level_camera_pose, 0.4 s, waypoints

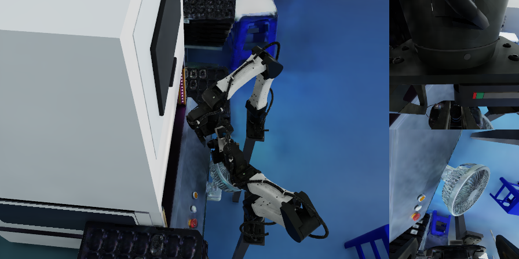R 82 1295 764, 9 98 -18, 92 -2 38, 93. L 86 1273 750, -36 34 87, 92 0 38, 14. Camera 1431, 0 85 53, 100 0 0
R520824441509598482592498538093 L521818438464534587592500538014

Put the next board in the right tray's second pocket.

R521822439509597478593500537094 L521818438464534587592500538000
